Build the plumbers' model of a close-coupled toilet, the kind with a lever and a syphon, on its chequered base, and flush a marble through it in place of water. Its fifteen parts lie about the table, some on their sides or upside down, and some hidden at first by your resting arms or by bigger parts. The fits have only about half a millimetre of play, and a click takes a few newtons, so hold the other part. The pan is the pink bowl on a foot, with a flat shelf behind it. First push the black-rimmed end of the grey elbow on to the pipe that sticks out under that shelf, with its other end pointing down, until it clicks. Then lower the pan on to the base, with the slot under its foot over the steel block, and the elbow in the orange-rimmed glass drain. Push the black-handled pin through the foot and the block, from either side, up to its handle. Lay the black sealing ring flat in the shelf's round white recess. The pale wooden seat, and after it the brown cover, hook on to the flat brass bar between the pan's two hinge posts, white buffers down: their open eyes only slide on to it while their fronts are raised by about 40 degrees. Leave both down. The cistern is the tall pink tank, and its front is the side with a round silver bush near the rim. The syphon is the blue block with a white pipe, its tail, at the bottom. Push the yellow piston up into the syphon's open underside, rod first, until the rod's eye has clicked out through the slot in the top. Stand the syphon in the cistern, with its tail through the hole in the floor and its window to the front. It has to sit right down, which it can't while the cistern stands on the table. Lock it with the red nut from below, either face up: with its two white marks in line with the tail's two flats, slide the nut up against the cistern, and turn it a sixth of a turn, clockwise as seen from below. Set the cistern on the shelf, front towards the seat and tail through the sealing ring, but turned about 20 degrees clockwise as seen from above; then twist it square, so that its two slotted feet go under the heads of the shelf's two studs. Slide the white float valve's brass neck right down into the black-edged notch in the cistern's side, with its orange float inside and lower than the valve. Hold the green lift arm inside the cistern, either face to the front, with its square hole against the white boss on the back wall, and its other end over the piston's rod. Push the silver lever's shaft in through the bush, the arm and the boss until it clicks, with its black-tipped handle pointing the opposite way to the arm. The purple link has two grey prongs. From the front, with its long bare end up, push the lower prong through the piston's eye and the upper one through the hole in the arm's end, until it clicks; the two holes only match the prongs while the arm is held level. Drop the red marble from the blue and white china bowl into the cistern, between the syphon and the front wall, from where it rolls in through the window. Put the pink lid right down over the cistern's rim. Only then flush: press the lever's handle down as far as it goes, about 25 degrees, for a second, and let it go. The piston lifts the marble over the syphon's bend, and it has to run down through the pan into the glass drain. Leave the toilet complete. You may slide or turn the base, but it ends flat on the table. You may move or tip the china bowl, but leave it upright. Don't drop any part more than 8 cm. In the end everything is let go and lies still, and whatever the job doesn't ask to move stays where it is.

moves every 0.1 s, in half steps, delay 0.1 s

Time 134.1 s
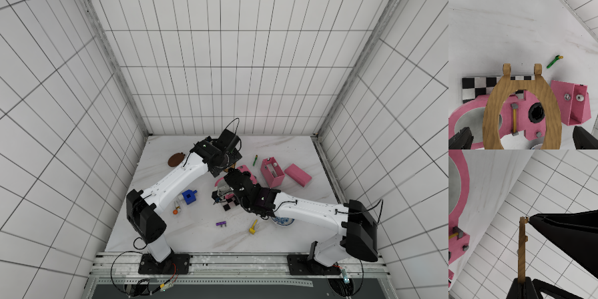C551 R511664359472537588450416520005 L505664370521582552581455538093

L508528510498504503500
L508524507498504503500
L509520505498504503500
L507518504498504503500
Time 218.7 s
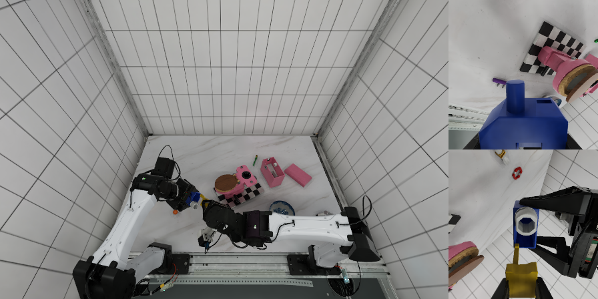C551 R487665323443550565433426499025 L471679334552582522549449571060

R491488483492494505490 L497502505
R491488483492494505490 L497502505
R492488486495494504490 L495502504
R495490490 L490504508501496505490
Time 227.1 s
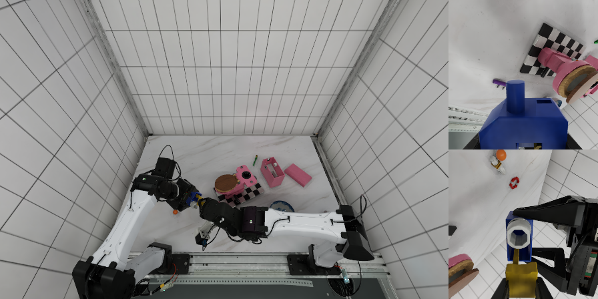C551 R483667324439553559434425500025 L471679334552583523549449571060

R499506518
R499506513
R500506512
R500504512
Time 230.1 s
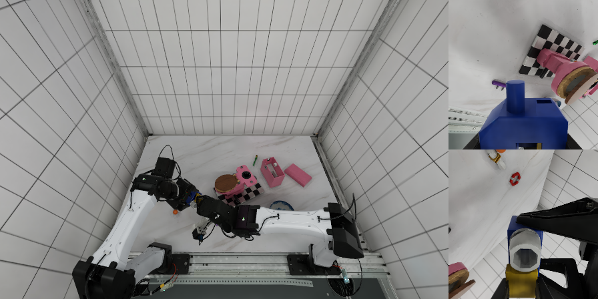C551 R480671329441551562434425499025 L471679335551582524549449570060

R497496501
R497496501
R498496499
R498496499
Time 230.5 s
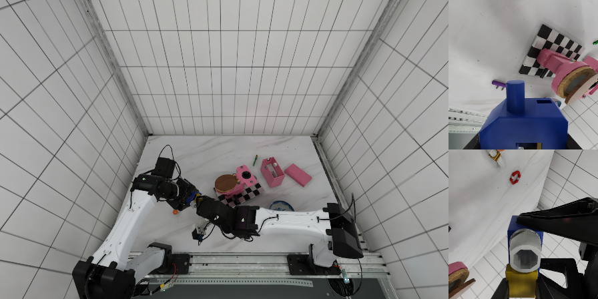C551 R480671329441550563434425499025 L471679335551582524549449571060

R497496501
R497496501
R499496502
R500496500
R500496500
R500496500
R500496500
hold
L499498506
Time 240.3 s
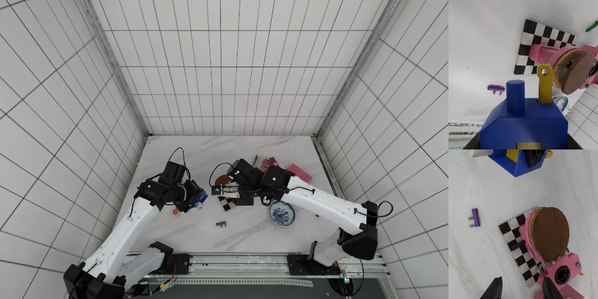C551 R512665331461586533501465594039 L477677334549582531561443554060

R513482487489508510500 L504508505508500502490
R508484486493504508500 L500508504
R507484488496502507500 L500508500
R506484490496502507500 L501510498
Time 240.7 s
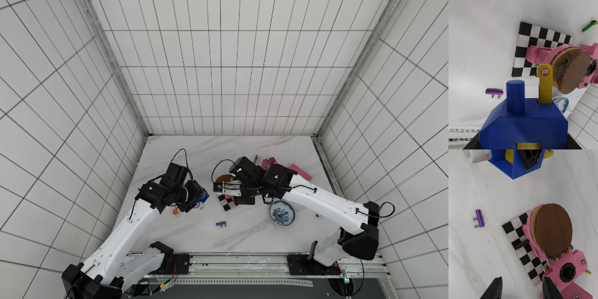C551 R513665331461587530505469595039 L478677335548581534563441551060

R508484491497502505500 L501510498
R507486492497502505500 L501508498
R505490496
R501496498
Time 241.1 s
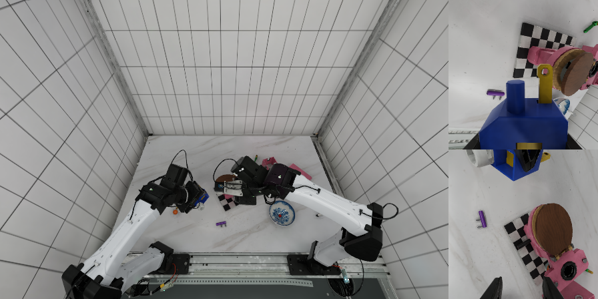C551 R514663329459586530506470595039 L478678335547581534563442551060

hold
hold
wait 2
R511500502489510503500 L516500500513506505490
R523498504477518507500 L529498501526514511490
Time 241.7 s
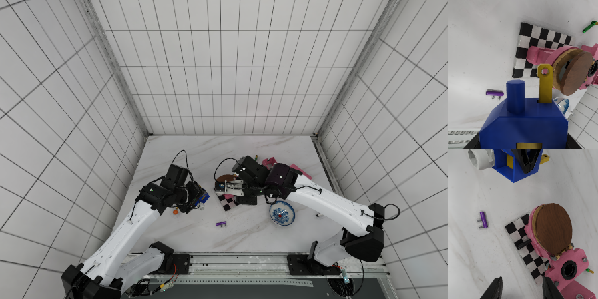C551 R514663329458586529507471595039 L479678335548581535563441551060

R534496506468526511500 L540496503537518515490
R538498502461530514500 L539490512544516517490
R538496495458530515500 L537490520545514518490
R536494491456528515500 L537488524548512517490
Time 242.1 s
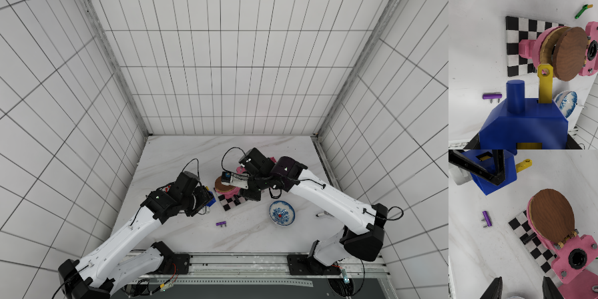C551 R519662332458588523522486596039 L486679332547578540573439532060

R534490490456528515500 L536486526550512518490
R535492488455528517500 L537484527552514517490
R533494487455528517500 L537482527554516519490
R534494486455528517500 L539482528554516519490
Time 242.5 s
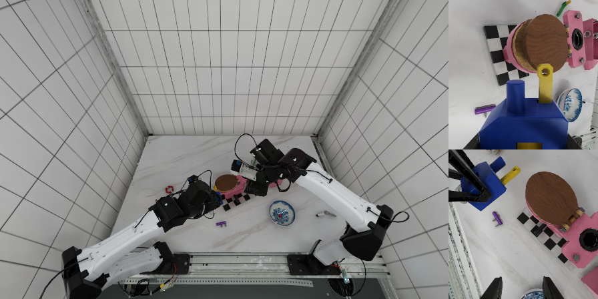C551 R525660334454588513539507592039 L494679332546573551580441511060

R533492485455526517500 L540482526554516519490
R532492486455526517500 L542482527553516520490
R532490486455526517500 L543482526555516521490
R530490485455526517500 L544480524556516520490
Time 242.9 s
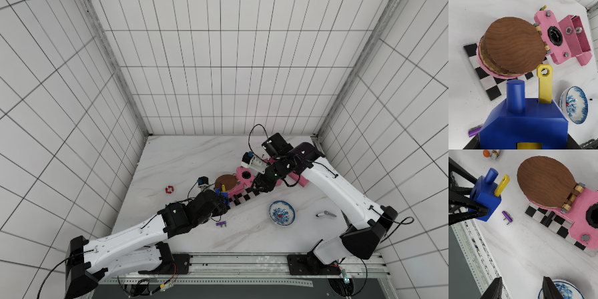C551 R531659335448585504553529580039 L501678332547564561585448489060

R516492484467516513500 L544478524556518520490
R504496481479506508500 L544476524554518519490
R494498483488500504500 L547474523555518517490
R495500485491498504500 L549474520555518517490
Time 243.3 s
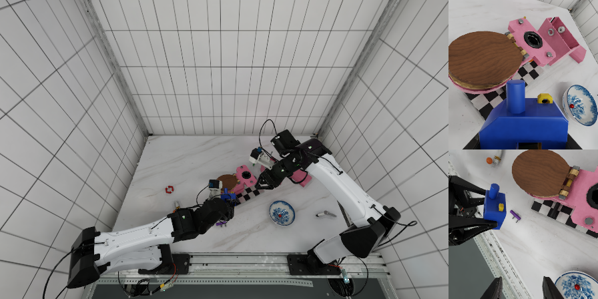C551 R535658335443582498559542569039 L508678333549554568587462468060

R496502488493498503500 L551474516555518517490
R496502491 L551470516555518517490
R498502492 L552468515555520517490
R499504495 L552468515556520515490
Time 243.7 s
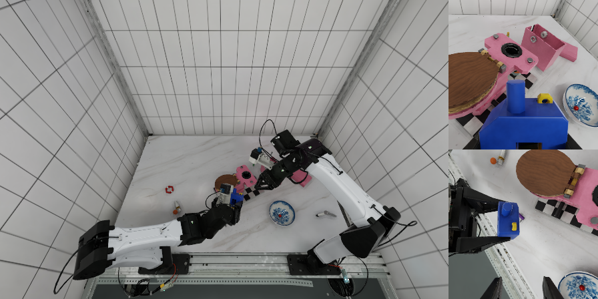C551 R534657334442581496558544568039 L516678333553543573584479450060

R500504496 L538468514543514510490
R501504498 L535468512540512508490
R501504498 L533466511538512507490
R500504500 L534474509535512507490
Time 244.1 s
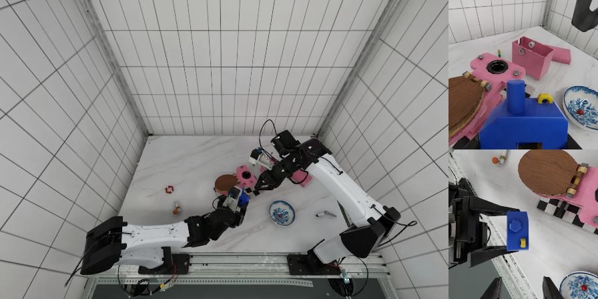C551 R534657333442581495558545568039 L522677333558533575580495440060

R500504500 L525482505526508507490
R500504500 L522480506523508504490
R500504500 L521478503523508504490
R500504500 L523484504523508504490
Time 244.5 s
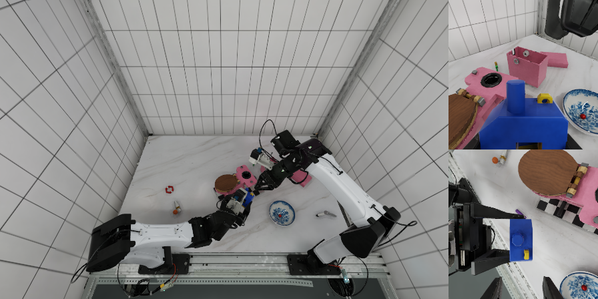C551 R534657333442581495558545568039 L525675333561527575577505436060

R500504500 L524490503524510507490
R500504500 L527490502524510507490
L521486501519510504490
L517484499513508501490
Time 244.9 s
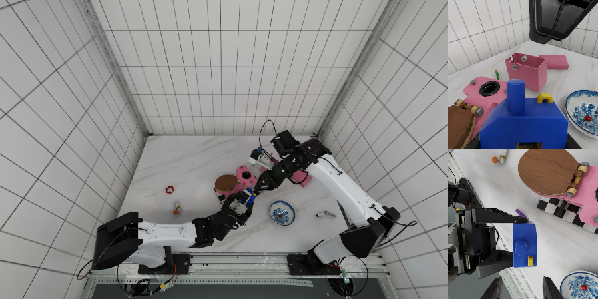C551 R534657333442581495558545568039 L528675334562523575574515434060

L513486498508506498490
L510490499505504499490
L510492499505504499490
L510494499
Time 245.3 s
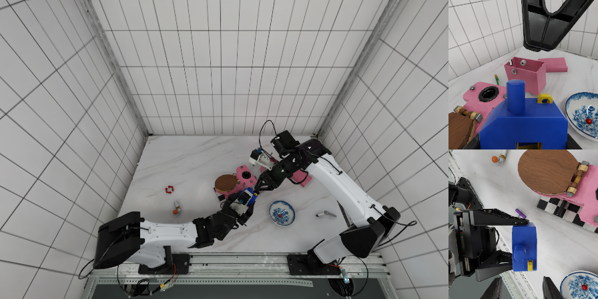C551 R534658333442581495558545568039 L529674334563521575573517434060

L507496500
L505498499
hold
hold
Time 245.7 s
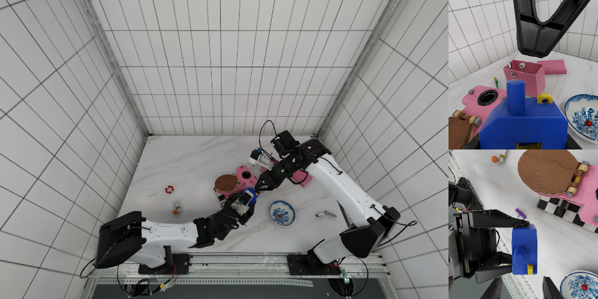C551 R534658333442581495558545568039 L529673334564519574572518433060

hold
hold
R489510498503498502489
R481516496505498503489
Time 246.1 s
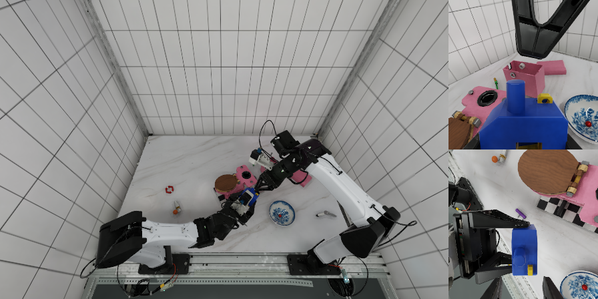C551 R534658333442581495558546568037 L530673334564519574572518433060

R477518496507498504493
R478506501510500506500
R483498506512504507500
R484496507510504506500
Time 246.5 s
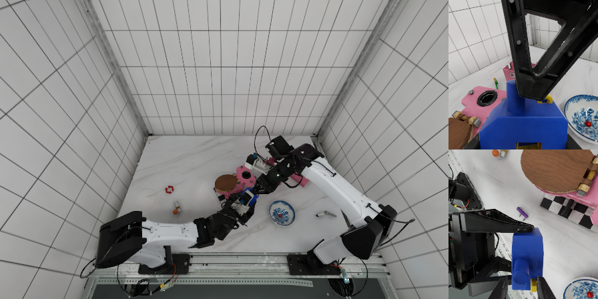C551 R531663331442581493556546569028 L530673334564519574572518433060

R489496507509504505500
R488498509509504505500
R489500507508504502500
R490498505508504502500
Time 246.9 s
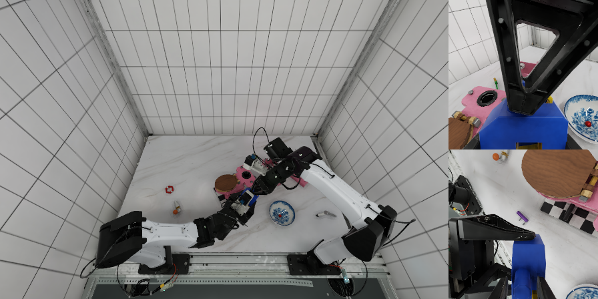C551 R529665332441581494555546570028 L530673334564519574572518433060

R494492506508504502500
R499490506505504503500
R500490504505502503500
R500490504
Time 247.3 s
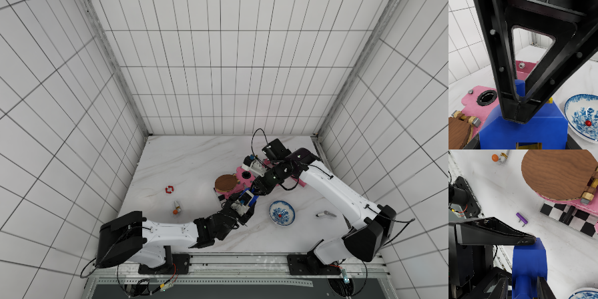C551 R528665332441581495556545570028 L530674334564519574572518433060

R500490504
R501490503
R502492501
R502496501
hold
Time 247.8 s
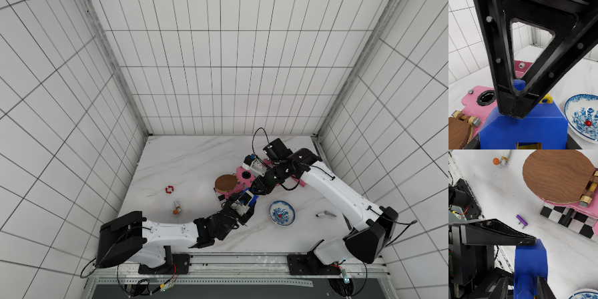C551 R528664332440580497555544571028 L530674334564519574572518433060

hold
hold
R500502500498502499472
R500502500498502499472
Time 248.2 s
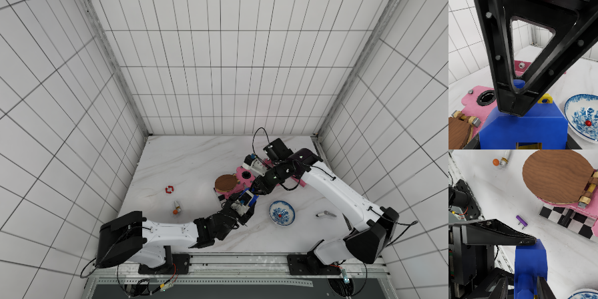C551 R528664332440580498556544571020 L530674334564519574572518433060

R498500496497500501489
R498500496497500501489
R497500498497500501489
R497500498
R497500498
R497500498
R497500498
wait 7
L500500500500500500516
L500502500500500500516
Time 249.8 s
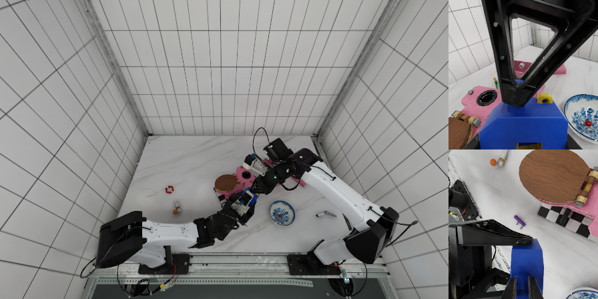C551 R529664333441580498557543570012 L530674334564519574572518433060

L500502500500500500514
hold
R506498506 L488492486
R506498506 L476482474
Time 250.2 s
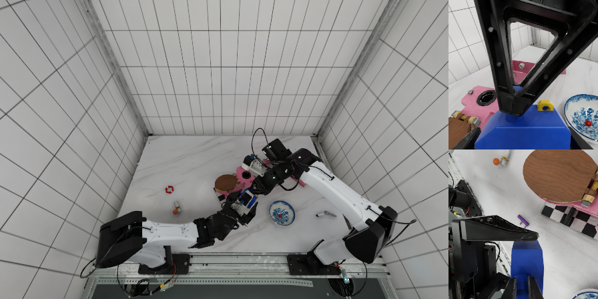C551 R527664332440580496556546569012 L530674333564519574572518433074

R525492529507508492490 L469478465
R544486552508516486490 L466482468
R555484568509522482490 L466498475499494506500
R565486579510524476490 L473514486497494510500
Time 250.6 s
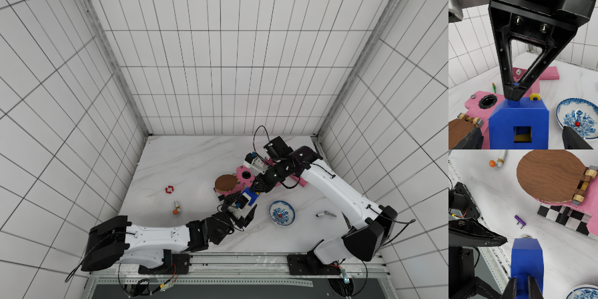C551 R530663335441581499560544567012 L527667328567515573571516431074

R568492573508524472490 L479520497497492510500
R566494565506522471490 L485520502496492507500
R570498566506524471490 L489518503497494505500
R574504568506526471490 L492514502498496503500
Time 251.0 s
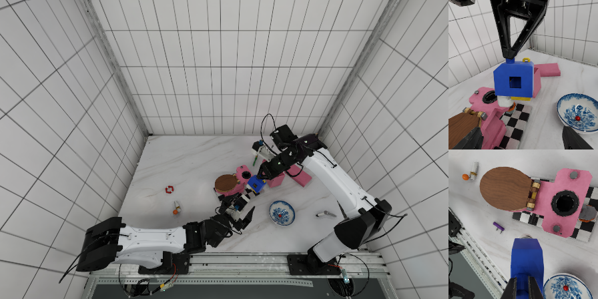C551 R537660347450586509572536559012 L525667326566517573571518432074

R571506564506524471490 L492512502
R572512567506526471490 L493512500
R571516568506526471490 L495508501
R569518567506526471490 L497502501
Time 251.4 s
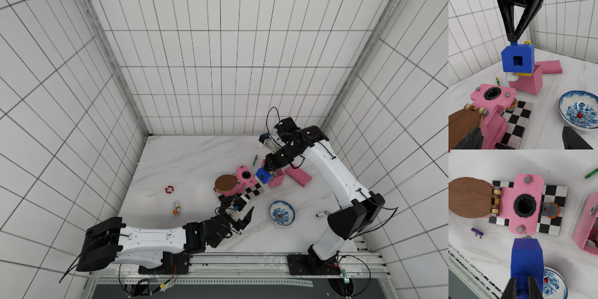C551 R545660357461591516582526551012 L524669327565519574572518433074

R572522571506528471490
R573524572506530471490
R573524569506530471490
R556516550506522478490
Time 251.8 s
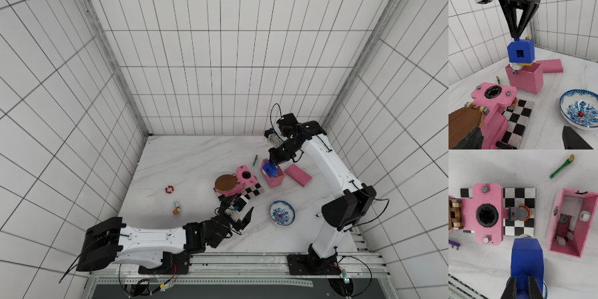C551 R553664367474594521590516541012 L524669327564519574572519433074

R550516542505520480490
R545512538506518483490
R544514543508518484490
R543514545508516484490
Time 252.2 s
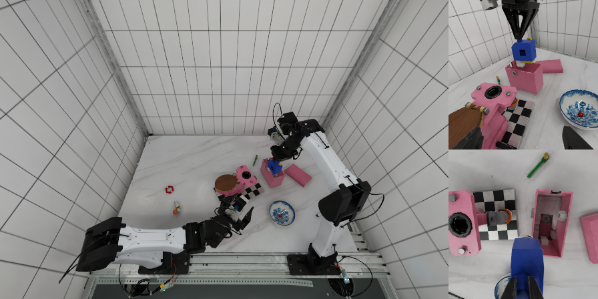C551 R558667372482596522594510534012 L524669327564519574572518433074

R537510539507514485490
R528510531507512488490
R522512525508508491490
R521516520507508492490
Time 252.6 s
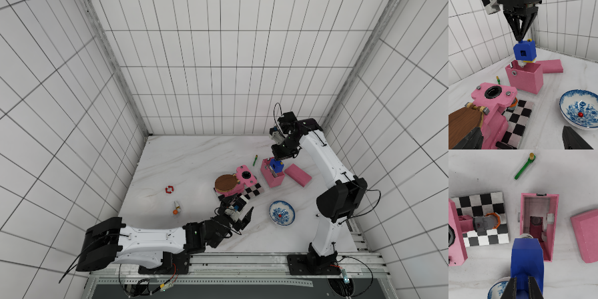C551 R561669376487596523595506530012 L524669327564519574572518433074

R520522514504506493490
R521522512504506493490
R521514512507506492490
R521506512509506493490
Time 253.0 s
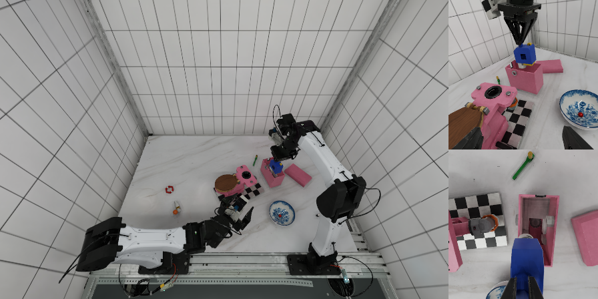C551 R561673376487597523595505530012 L524669327564519574572518433074

R519498511509506493490
R520492510509506493490
R521490508508506495490
R519490507508506495490
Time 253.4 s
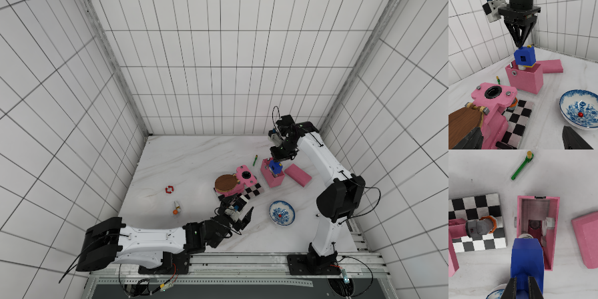C551 R561674377488597523595505529012 L524669327564519574572518433074

R517490506506506494490
R511490502505504496490
R506490501
R503492499
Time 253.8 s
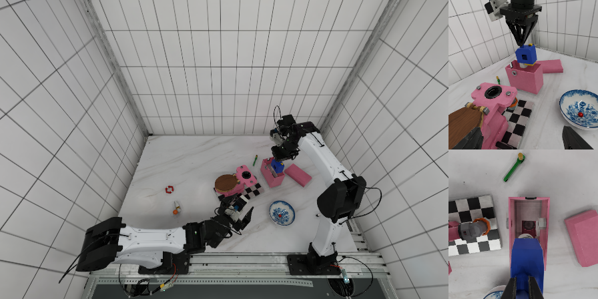C551 R563674378491596525596502527013 L524669327564519574572518433074

R500496500
hold
hold
hold
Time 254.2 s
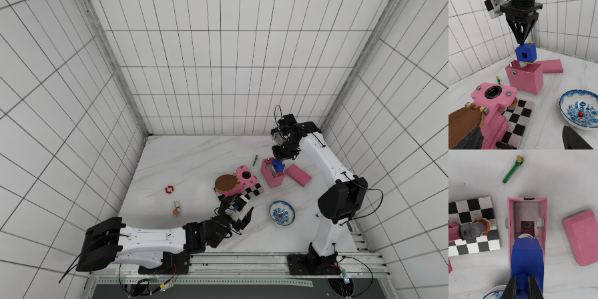C551 R564673378491596527596501527013 L524669327564519574572518433074

R499512502502498501490
R501520503504498500490
R501532503
R500534504506498501490
R498536511506498501490
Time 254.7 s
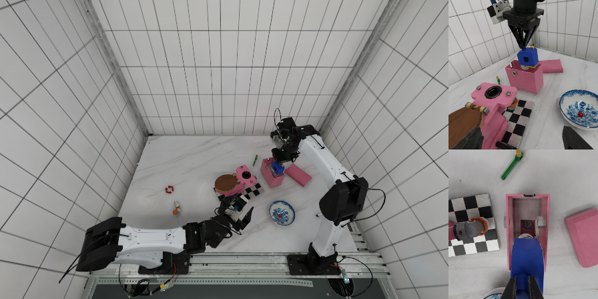C551 R564677377491596526596501527013 L524669327564519574572518433074

R498540511506498501490
R496538514506498501490
R497542512
R497538510
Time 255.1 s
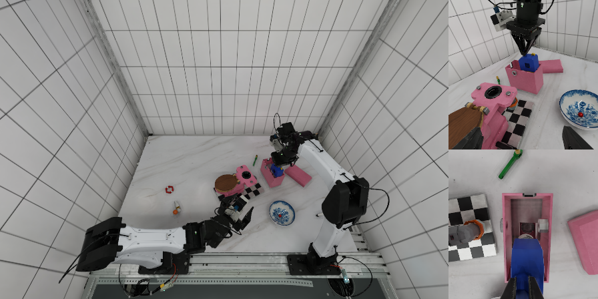C551 R564683377491596528596501527013 L524669327564519574572518433074

R497528510
R497524510
R498522508
R498518508
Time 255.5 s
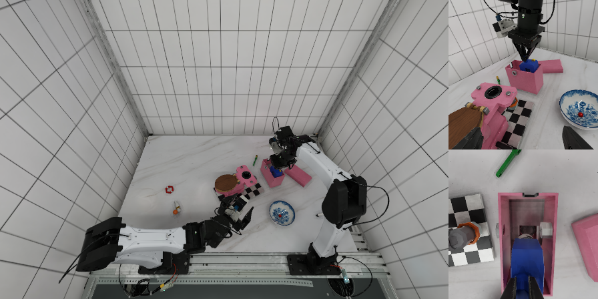C551 R564688378491596528596501527013 L524669327564519574572518433074

R499518506
R499518506
R500518504
R499514502
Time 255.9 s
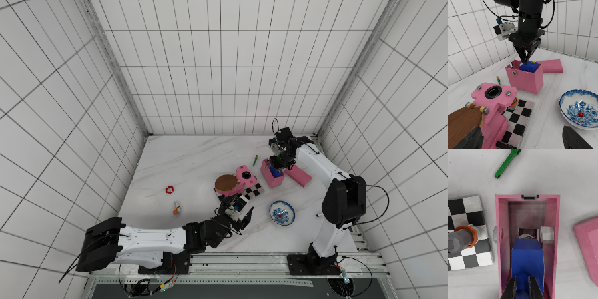C551 R564690378491595529596501526013 L524669327564519574572518433074

R498508503
R499508502
R499508502
R500508500
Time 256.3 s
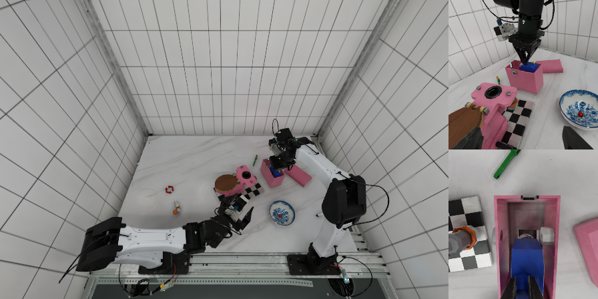C551 R564691379491595529596501526013 L524669327564519574572518433074

R498508499
R498508499
R498506499
R498504499
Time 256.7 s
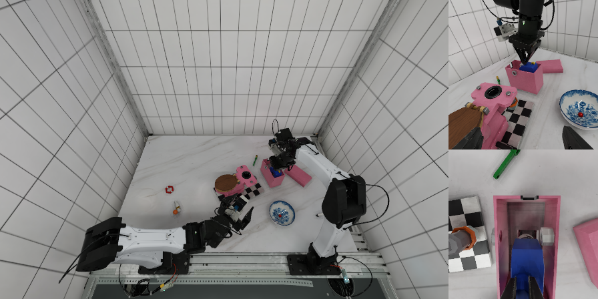C551 R564691379491595529596501527013 L524669327564519574572518433074

R498504499
R500504500
R500504500
R500504500
hold
hold
R500504500
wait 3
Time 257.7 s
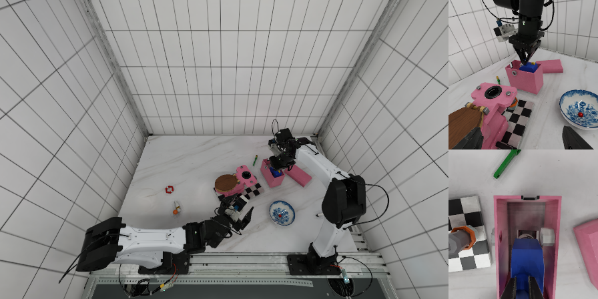C551 R564691379491595529596501527013 L524669327564519574572518433074

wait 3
R500504500
R500508500
R499514502
R499518502502500501490
R498518503
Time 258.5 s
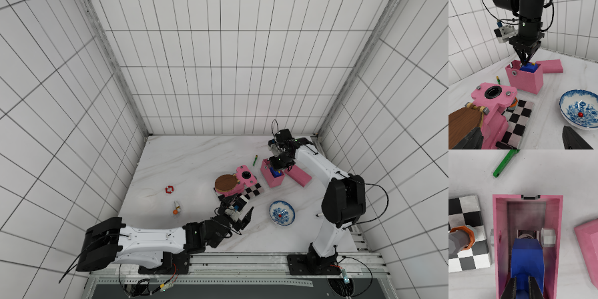C551 R564692378491595529596501527013 L524669327564519574572518433074

R500516504
R499510509
R500510507
R501510505
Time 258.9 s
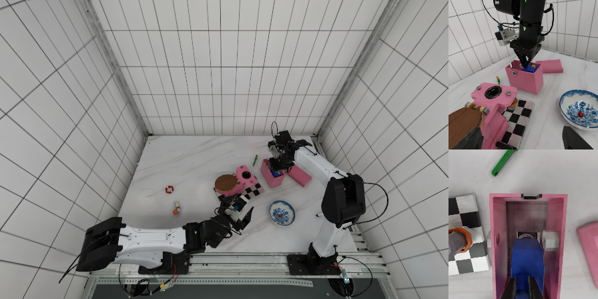C551 R564694379491595529596501527013 L524669327564519574572518433074

R504512505
R505510503
R504510505
R504510505
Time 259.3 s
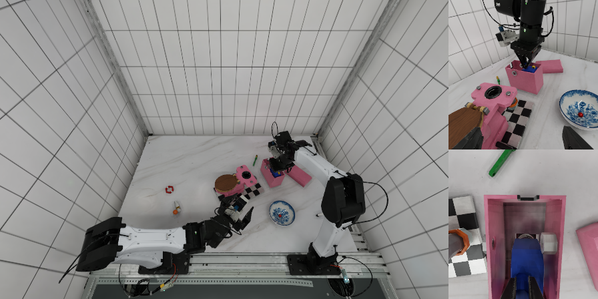C551 R565696379491595529596501527013 L524669327564519574572518433074

R502510504
R502512501
R500512500
R500514500
